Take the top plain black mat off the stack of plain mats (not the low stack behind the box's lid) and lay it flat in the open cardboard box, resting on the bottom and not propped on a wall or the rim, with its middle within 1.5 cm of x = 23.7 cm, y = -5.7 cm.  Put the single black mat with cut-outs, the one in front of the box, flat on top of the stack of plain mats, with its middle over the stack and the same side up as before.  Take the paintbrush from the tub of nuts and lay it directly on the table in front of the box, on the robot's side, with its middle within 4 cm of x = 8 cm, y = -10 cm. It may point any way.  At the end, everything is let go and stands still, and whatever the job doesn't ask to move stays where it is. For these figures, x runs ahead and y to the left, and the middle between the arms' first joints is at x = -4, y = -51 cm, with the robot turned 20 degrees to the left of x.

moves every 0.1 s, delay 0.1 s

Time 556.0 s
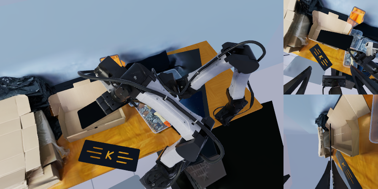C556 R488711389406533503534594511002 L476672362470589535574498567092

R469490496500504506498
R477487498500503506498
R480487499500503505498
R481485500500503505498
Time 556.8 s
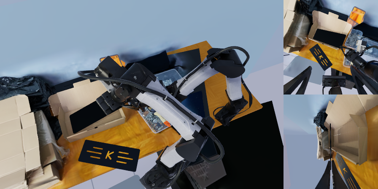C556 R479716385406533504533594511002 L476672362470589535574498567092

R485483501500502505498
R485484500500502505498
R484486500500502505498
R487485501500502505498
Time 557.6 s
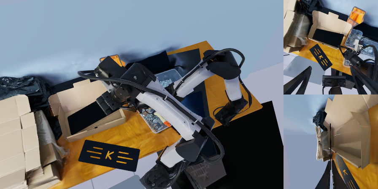C556 R476718384406533505533594511002 L476672362470589535574498567092

R491482503500502505498
R493485503500502504498
R496491503500502503498
R498496502
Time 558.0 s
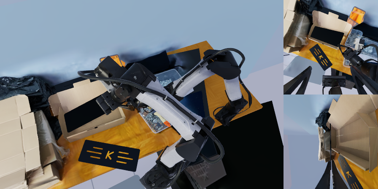C556 R474714385405530506530595511002 L476672362470589535574498567092

R499498501
hold
hold
hold
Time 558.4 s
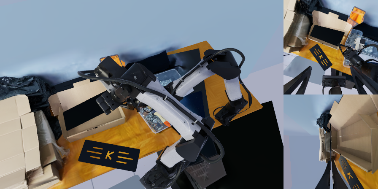C556 R474713385404528507529595511002 L476672362470589535574498567092

hold
R501504499500499500498
R501508499500498500498
R502518498500497499498
R504528497500496498498
R506535497500495497498
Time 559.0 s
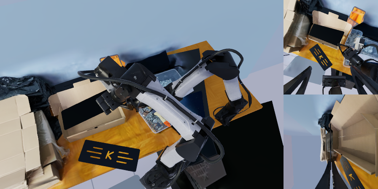C556 R473712385404526507526596510002 L476672362470589535574498567092

R509539498501495495498
R510538498501496494498
R509533498501496495498
R509529499501497496498
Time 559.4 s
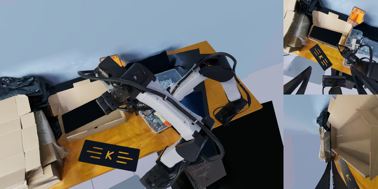C556 R472719384403524505525596510002 L476672362470589535574498567092

R509528499501497495498
R510527499501497495498
R510524500501497495498
R509524500501497495498
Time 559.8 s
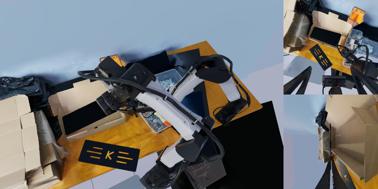C556 R472723384403524505524596510002 L476672362470589535574498567092

R509525500501497495498
R509523499501497495498
R510520499501497495498
R510517500501498496498
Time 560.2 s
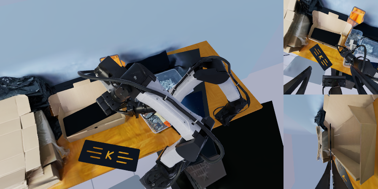C556 R472725384403524504525596510002 L476672362470589535574498567092

R509516500501498496498
R509516500501498495498
R509517501501498495498
R508513500501498496498
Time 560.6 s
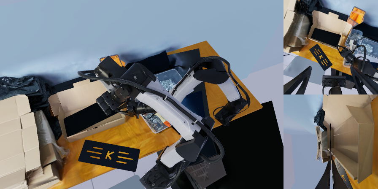C556 R473726384403525504525596510002 L476672362470589535574498567092

R505508499501498497498
R502504500
hold
hold
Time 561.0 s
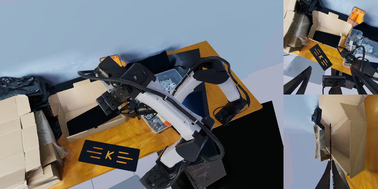C556 R474729383404528502528595511002 L476672362470589535574498567092

hold
hold
hold
R500499501501500498520
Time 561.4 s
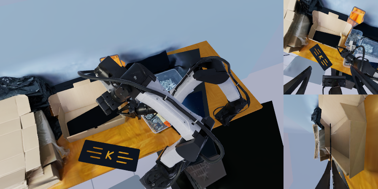C556 R475729383404528502528595511002 L476672362470589535574498567092

R499499501502500496520
R497495501504500492514
R494486500505500491500
R493481499506500490500
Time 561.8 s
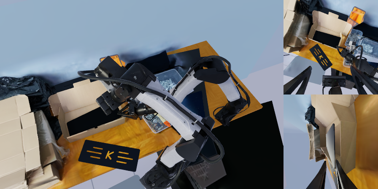C556 R476734383407536502536592514021 L476672362470589535574498567092

R492480499507500489500
R492480499508501489500
R491479500508501489500
R491481503509502489500
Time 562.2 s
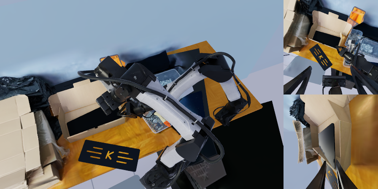C556 R476735383418558504557579521021 L476672362470589535574498567092

R491482503510502488500
R489484502510502489500
R487489500510501489500
R491492498509501491500
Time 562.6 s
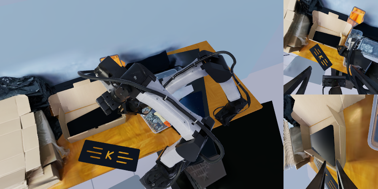C556 R476734385433573509573563527021 L476672362470589535574498567092

R495491496508501493500
R499482495506501498500
R501476495504501501500
R509468498503501503500
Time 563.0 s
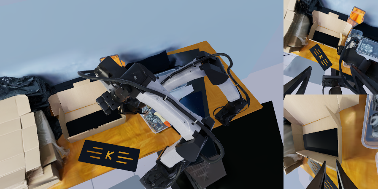C556 R478734385442580513579553530021 L476672362470589535574498567092

R514456500502501505500
R522445505502501506500
R528441508502501506500
R524451508502501505500
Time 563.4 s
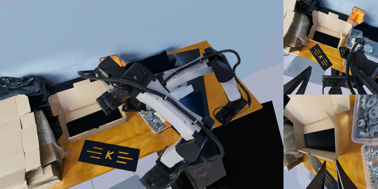C556 R484726386443581514580551531021 L476672362470589535574498567092

R518463508502502505500
R510478505501502503500
R507488504
R503489503501502502500
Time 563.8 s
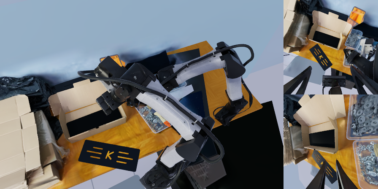C556 R489718387441580514579552532021 L476672362470589535574498567092

R502488503501502503500
R502488503501502503500
R502488503501502503500
R501488502501501503500
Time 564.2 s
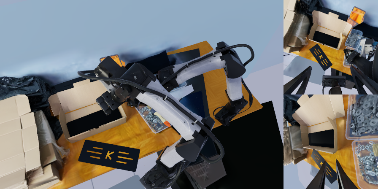C556 R490718387442580514579552532021 L476672362470589535574498567092

R500490502501501502500
R500496501
hold
hold
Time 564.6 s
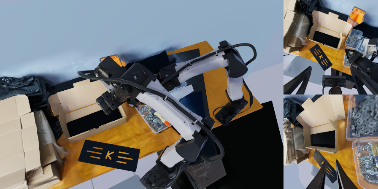C556 R490715387440579515578554532021 L476672362470589535574498567092

hold
hold
R501499507501499499540 L500500500500500500460
R502499516502498498540 L500500500500500500460
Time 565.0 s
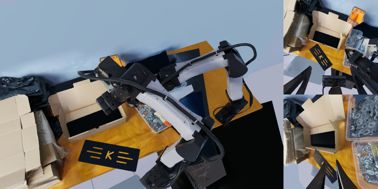C556 R490715388440579515578553532031 L476672362470589535574498567081

R504497529503495497540 L497505498499500498467
R506495537504492496531 L495510495498499497486
R507494535503490496520 L494513495498500495494
R509494532503488495505 L492522490497499492500
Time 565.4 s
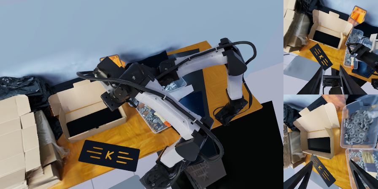C556 R492715399443580518580549534088 L475673361471589534573498568039

R510495530503487495500 L490529486497499489500
R510494532503486495500 L490535484496500486500
R506493520501488498500 L494525491498501489500
R507491520501487499500 L497526489500501489500
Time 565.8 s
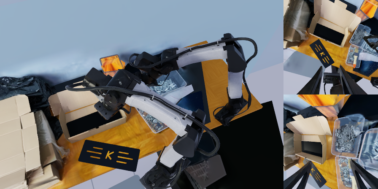C556 R497715412449584518581541541091 L470682356478594528570495571039

R509489523501486499500 L497529485501500487500
R513488528501486498500 L495535480501499484500
R508490521501488499500 L497527488502501487500
R508489519501487501500 L501525487504501488500
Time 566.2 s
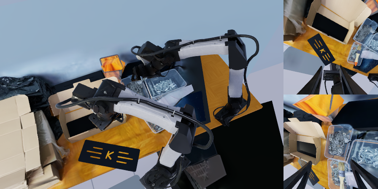C556 R502713423452586516580536548091 L467691349490596525566488574039

R510487521501486501500 L503525485505500487500
R514485526501485501500 L502531480506499485500
R510487520501488501500 L503524488505500488500
R510487517501487502500 L505522489507500489500
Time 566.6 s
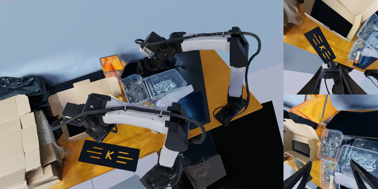C556 R507712431453587514577533554091 L466699343499596526562480576039

R512485519501486503500 L506521488509498489500
R516482524501485503500 L506526483510497486500
R511484519500488504500 L505520490508498489500
R510484516501487504500 L507517491510498490500
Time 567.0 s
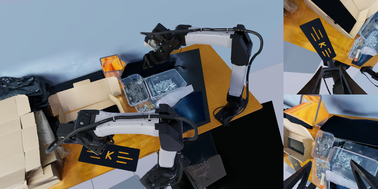C556 R514711440454588512574530560091 L467707337510595531555469578039

R513482518501486505500 L509517490511497490500
R518479522502484506500 L510521486513495488500
R510479517502487507500 L508516493511497491500
R510478514503486507500 L509513495512497493500
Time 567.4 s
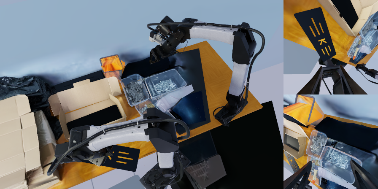C556 R523709449455589509569529566091 L469714330519590539545457578039

R514478515503485508500 L510512494513496493500
R520476520503485508500 L512516490514493491500
R513478516503488508500 L509512495512495493500
R512477513504486509500 L509510497513495495500
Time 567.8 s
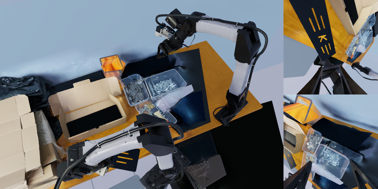C556 R531707455453588506564529571091 L471719326523585547538448576039

R516476513504486510500 L509509497514494495500
R522474517505485510500 L511512494516492494500
R513476512505487510500 L508508498513494495500
R512476510506486511500 L508506499513494497500
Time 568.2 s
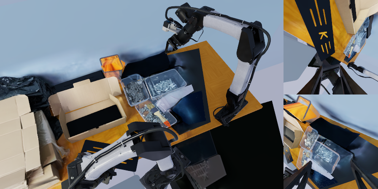C556 R540704461450587505558529577091 L474723322525579557528438573039

R517475511507486511500 L508505499514492497500
R524472514508486512500 L511507496516490496500
R515476510507488511500 L507505499513493497500
R514475508508487512500 L506504501513493499500
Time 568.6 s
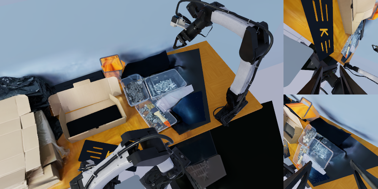C556 R549700466446584505550527582091 L477726320524571566519430568039

R518473508509487512500 L506503501514491500500
R525470510511486513500 L509504499516489499500
R515473508510488512500 L506502500513491499500
R514471507512488513500 L504501501512491500500
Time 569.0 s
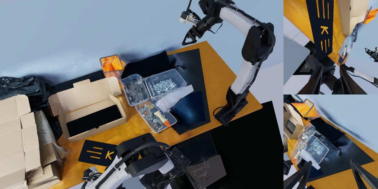C556 R561696470441581506543525587091 L480729317519562576511421561039

R519471506513488513500 L504501501513490501500
R526468507515488514500 L506502500515488500500
R515472505513489512500 L504501501512491500500
R514471504515489512500 L503500501512490501500
